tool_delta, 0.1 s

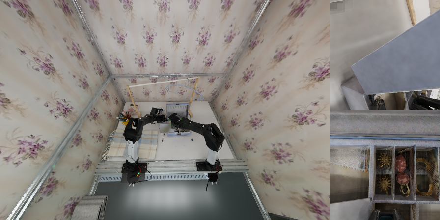R 105 819 479, -2 87 49, 100 -1 6, 17. L 18 820 544, 78 58 24, 62 -74 -24, 0. Camera 886, 0 77 64, 100 0 0

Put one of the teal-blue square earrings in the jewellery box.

R500501499500500500515 L494491504503498498500
